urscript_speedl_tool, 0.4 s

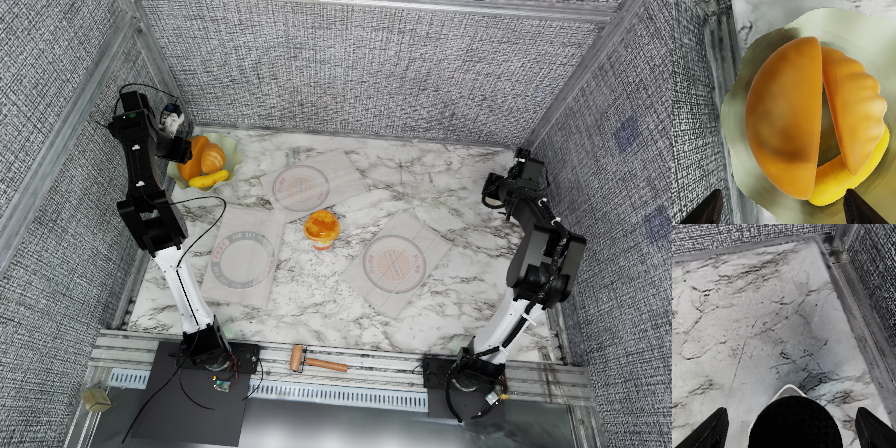R 514 891 625, 23 70 67, 95 0 -32, 77. L -438 845 694, 4 90 44, 98 6 -20, 73. Camera 983, 2 87 48, 100 -2 0

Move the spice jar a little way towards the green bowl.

speedl(in_tool([0.000, 0.000, 0.000, 0.00, 0.00, 0.00]), a=5) # right
rq_move(50) # right
speedl(in_tool([0.000, 0.000, 0.000, 0.00, 0.00, 0.00]), a=5) # left
rq_move(58) # left
